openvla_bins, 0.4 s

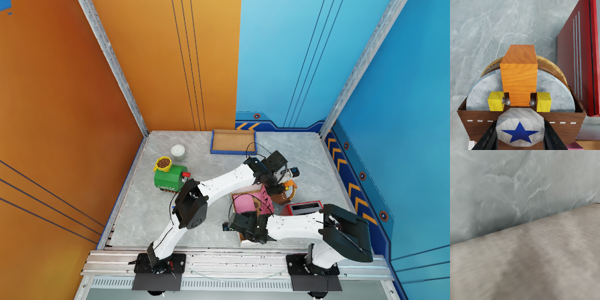R 97 315 848, -8 10 99, -11 -99 9, 0. L 234 164 813, 55 44 71, 18 77 -61, 42. Camera 882, 0 -64 -77

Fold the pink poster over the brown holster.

128 128 128 128 128 128 0 106 135 124 127 124 133 0
